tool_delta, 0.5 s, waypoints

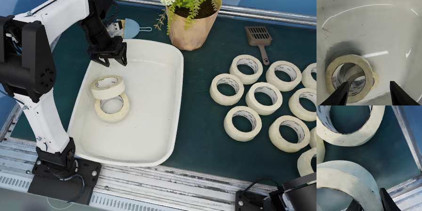R 510 685 139, 17 96 21, 78 0 -62, 24. L -141 619 492, 26 96 -9, 94 -28 -21, 63. Camera 746, 0 88 47, 100 0 0

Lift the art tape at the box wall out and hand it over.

R500498514502501499476 L500500499500500500499
